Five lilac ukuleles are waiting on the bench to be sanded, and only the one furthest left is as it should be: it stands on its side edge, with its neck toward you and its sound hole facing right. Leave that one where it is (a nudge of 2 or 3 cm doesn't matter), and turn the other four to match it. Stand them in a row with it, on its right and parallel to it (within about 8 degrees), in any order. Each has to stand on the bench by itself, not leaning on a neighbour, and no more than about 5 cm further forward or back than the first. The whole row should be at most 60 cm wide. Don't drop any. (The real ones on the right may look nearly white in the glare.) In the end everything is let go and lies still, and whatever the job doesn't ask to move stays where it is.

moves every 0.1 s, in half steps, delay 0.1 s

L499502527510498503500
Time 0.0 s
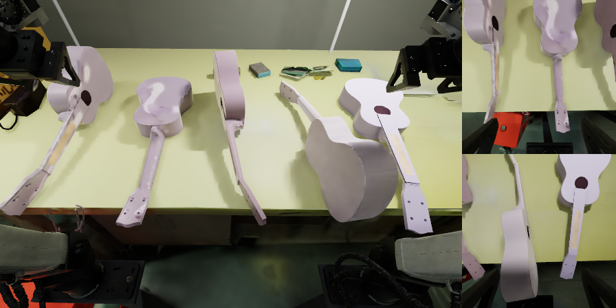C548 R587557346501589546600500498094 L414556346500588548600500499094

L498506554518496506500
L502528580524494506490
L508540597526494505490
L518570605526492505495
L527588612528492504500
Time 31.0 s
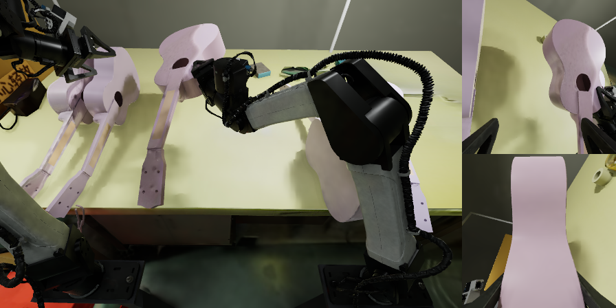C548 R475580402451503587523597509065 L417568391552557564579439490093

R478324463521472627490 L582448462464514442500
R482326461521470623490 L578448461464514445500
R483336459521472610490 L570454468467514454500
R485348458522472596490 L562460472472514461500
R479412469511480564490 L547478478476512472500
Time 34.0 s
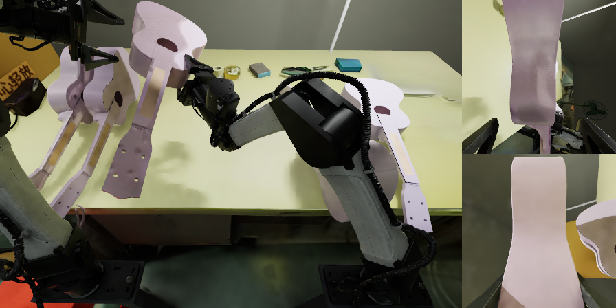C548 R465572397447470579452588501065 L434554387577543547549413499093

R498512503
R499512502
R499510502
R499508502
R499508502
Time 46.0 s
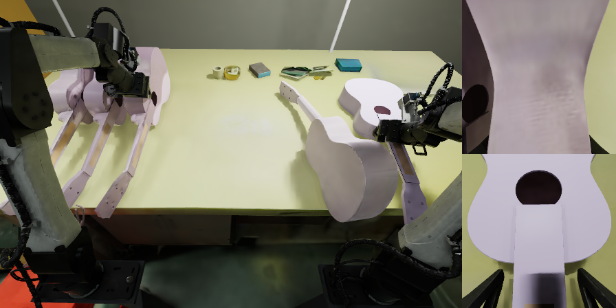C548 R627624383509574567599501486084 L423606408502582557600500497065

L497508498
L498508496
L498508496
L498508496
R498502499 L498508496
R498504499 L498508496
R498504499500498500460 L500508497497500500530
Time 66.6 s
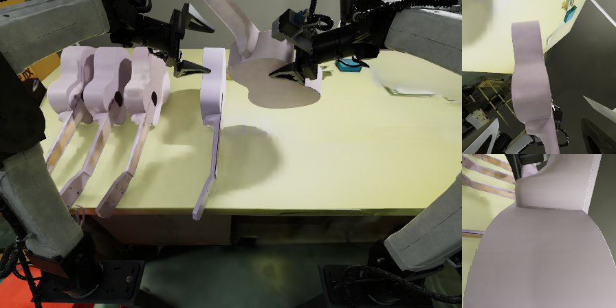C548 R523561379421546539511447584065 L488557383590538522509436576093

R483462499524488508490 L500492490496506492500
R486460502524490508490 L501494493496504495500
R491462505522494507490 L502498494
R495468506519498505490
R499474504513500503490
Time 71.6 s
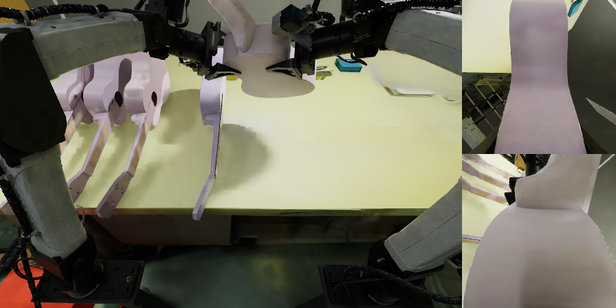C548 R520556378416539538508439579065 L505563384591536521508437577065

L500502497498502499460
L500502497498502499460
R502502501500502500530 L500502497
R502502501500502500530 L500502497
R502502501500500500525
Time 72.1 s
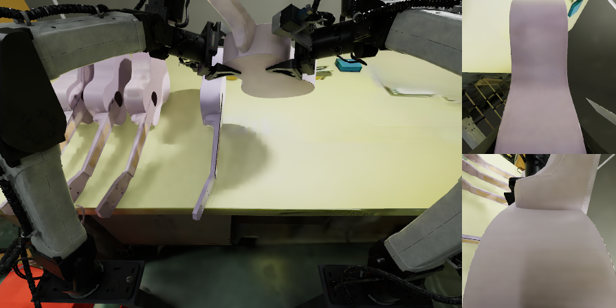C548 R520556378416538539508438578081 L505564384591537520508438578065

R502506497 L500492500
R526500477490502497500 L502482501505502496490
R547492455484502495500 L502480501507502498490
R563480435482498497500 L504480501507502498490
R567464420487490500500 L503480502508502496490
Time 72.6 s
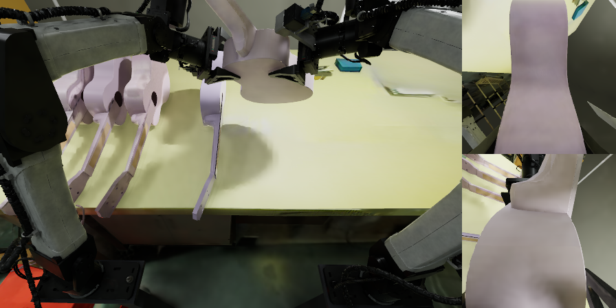C548 R524556377417540540509439579093 L505566384590538519508440579065

R574452431489498501500 L487426510544502496490
R583452445489508501500 L471372518580502494490
R573468458482516501500 L460350525606498501490
R554484463476518502500 L447332532620494504490
R530496465472516504500 L439332534626486514490
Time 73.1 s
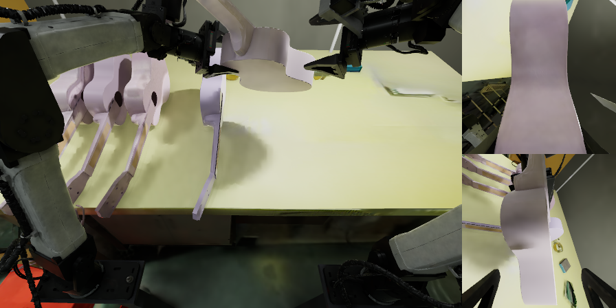C548 R540547372421541545514440579093 L503560386591534525511424564065

R522500469470518502500 L435344535625480518490
R522500474468522503500 L431360540620472524490
R524498476468526503500 L424370543616466529490
R526500477468528503500 L413378544613458534490
R526500477468528503500 L406380543610454537490
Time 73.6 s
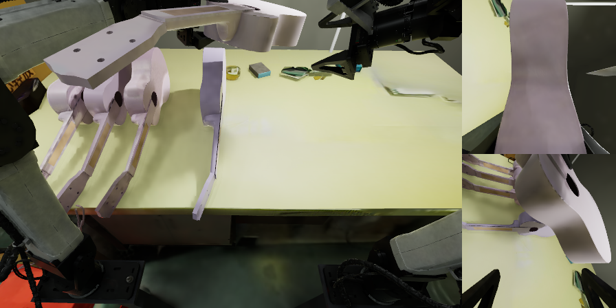C548 R543547369424545547522450584093 L494542392585522547519402511065

R527500478468530503500 L396378543608448540490
R527502478468530503500 L389374543607442542490
R527502478468532503500 L383372541604436545490
R528502476468532503500 L378368540601432545490
R528502476468532503500 L374368539597428547490
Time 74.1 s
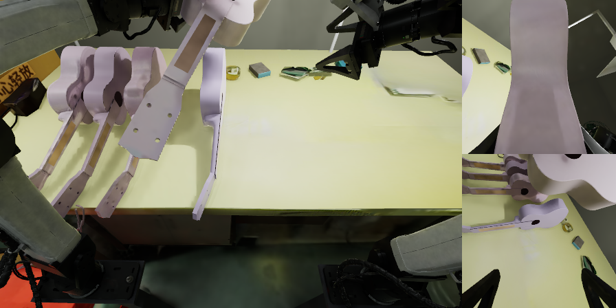C548 R546547368431551551535462586093 L480533400569512572544415472065

R528502476468532503500 L369370535595426548490
R531504476468534503500 L364376529588422550490
R532502474468536503500 L361378519584418552490
R535504474466540504500 L367386509576418556490
R536502473466544504500 L374394496572416558490
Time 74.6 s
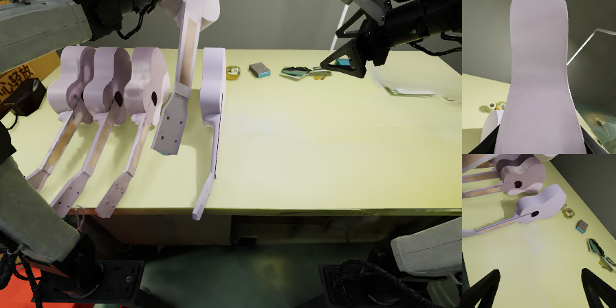C548 R550548366438557554549474583093 L463527410541498591578448464065

R538504471466544504500 L398452495550426556490
R538502471469544504500 L420506496531434554490
R532504474472538504500 L446574498505450546490
R530506478475534503500 L464618500487462540490
R526506480478530503500 L481624495482472529490
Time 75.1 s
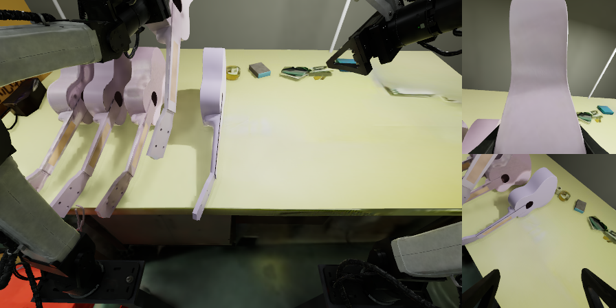C548 R554548364449564557566487574093 L452540414516501599597483485065

R525506481480526503500 L488620496480478523490
R522502482483522502500 L487622497479480517490
R519498482486520502500 L485624496477480513490
R515496484489518501500 L485616493479480511490
R514498485489514501500 L485604491480482513490
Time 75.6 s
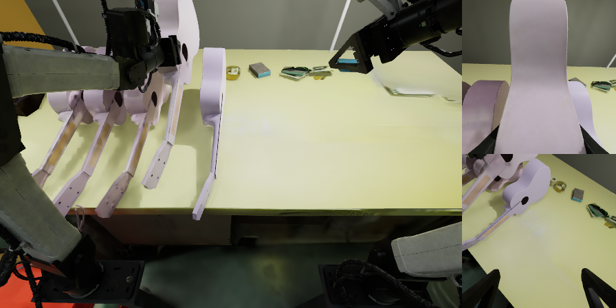C548 R556549364453567558574493567093 L454569412511524597599492490065

R512502484490512500500 L485622481473484515490
R509508485490508500500 L482644471464486517490
R509508485490508500500 L477608477472486516490
R508508483490506500500 L475564486483486512490
R508508483490506500500 L476516494498486509490
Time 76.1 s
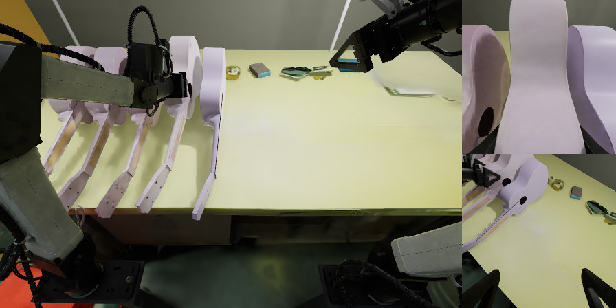C548 R557549364454567558575494565093 L455595407510546588600497491065

R508508483490506500500 L479486504508486506490
R509508485490506500500 L480480507511486506490
R508508483490506500500 L480480507511486506490
R508506486491506498500 L480480507511486506490
R507502491494504498500 L484482505511488506490
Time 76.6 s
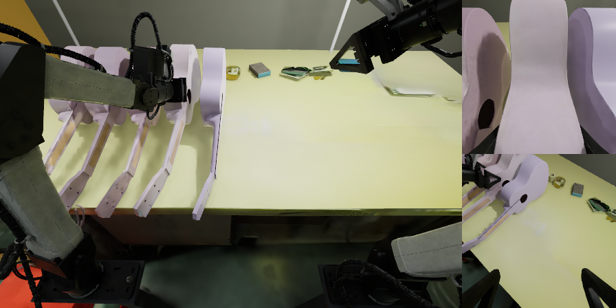C548 R557550363455569557576496565093 L454597407507549587600498493065

R505498494 L488482506509490505490
R504494498 L492484504507494501490
R502496501 L498486503506498499490
R499496502 L499490502
L500492500
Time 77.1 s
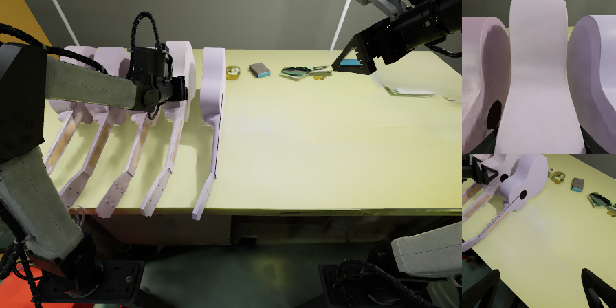C548 R558550362456571556577497564093 L452596407502546589600500497065

L500496500
L500496497
L498496499
hold
L500494500
L501494498
L501494498
L501496498
L501496498
L502490507508502499490
L505486514514504498490
L506498515514504498490
L510514513511504499490
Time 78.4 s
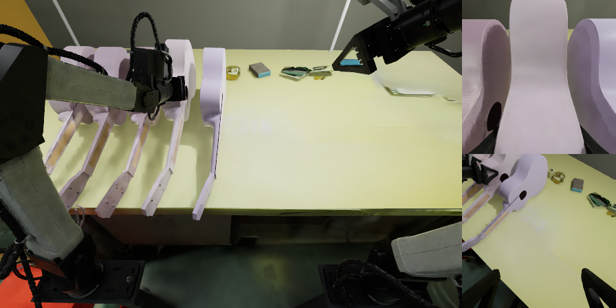C548 R558550362457571556577497563093 L452595408502543590600500497065

L507522510508504499490
L505530509
L507526510502502501490
L507522510
L507554501491502505490
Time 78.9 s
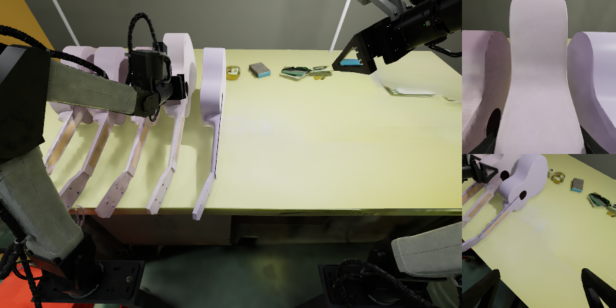C548 R558550362457571556577497563093 L452593408503537593600498497065

L506584492480502507490
L505582494480502507490
L505576494482502507490
L504570495484502505530
L504564495485502506530
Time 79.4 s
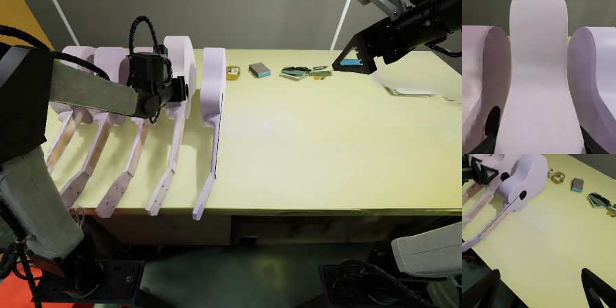C548 R558550362457571556577497563093 L452595408503538592600499497067

L505562496485502506526
L505574491480502507500
L500578470473502509500
L495570451470500510500
L491548430473498509500
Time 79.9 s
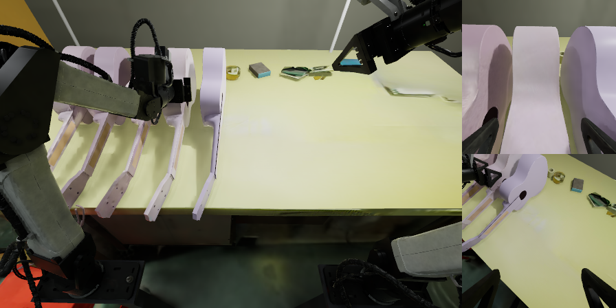C548 R558550362457571556577497563093 L453597408503538592600499497093

L491526417475496509500
L480498401480494510500
L473486391481490508500
L470470381480488510500
L474460376477488510500
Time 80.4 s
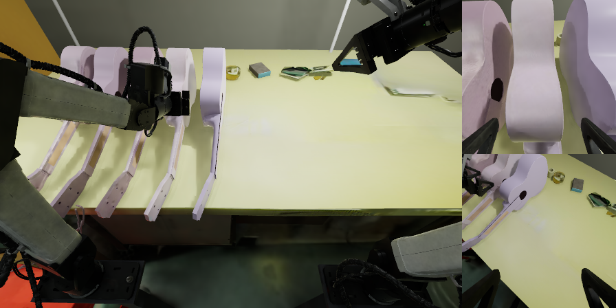C548 R558550362457571556577497563093 L453598393502547588600503496093

L484454397480490507500
L485458415484490505500
L486486439484492505500
L489498456486492505500
L488502470489494501500
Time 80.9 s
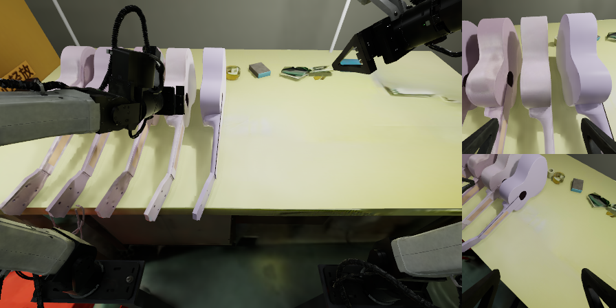C548 R558550362457570556577497563093 L454586379501549587600505496093

L486498479492492501500
L485498483494492501500
L487496485494492501500
L488496486496494499500
L488496486496494499500
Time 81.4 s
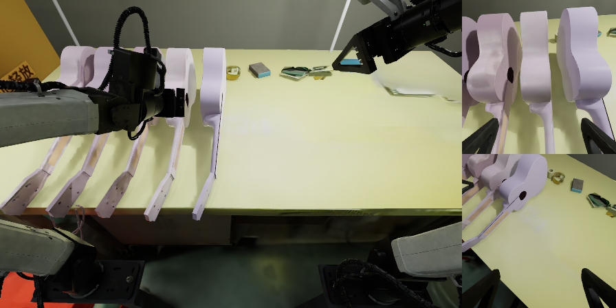C548 R558550362457570556577497563093 L454586378500550586600505497093

L489496489496494499500
L492498491
L495500496
hold
L502496501
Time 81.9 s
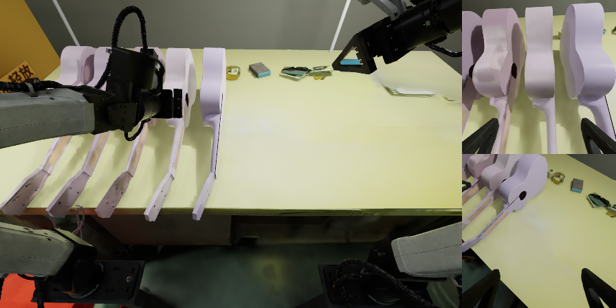C548 R558550362457570556577497563093 L452586376498553585600505499093

L502496501
hold
hold
hold
hold
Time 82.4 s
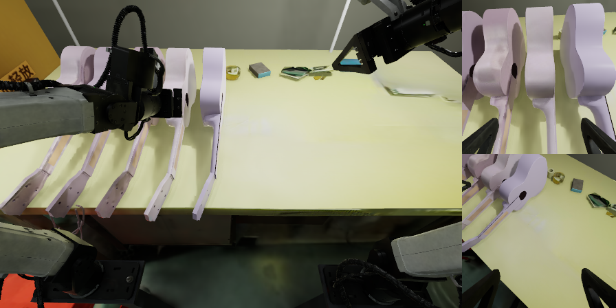C548 R558550362457570556577497563093 L452586376498553585600505500093

hold
hold
hold
hold
hold
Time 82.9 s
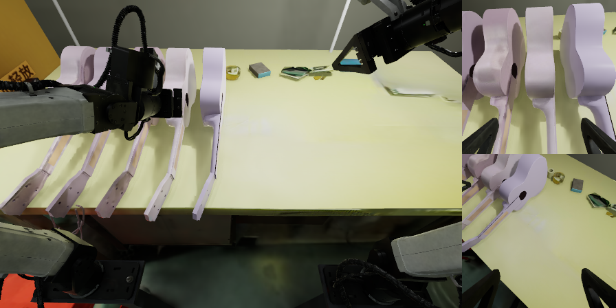C548 R558550362457570556577497563093 L452586376498553585600505500093

hold
hold
hold
hold
hold
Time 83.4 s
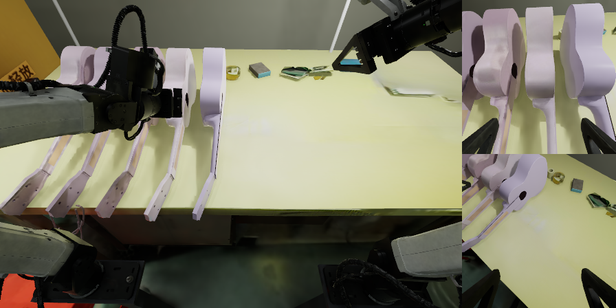C548 R558550362457570556577497563093 L452586376498553585600505500093

done
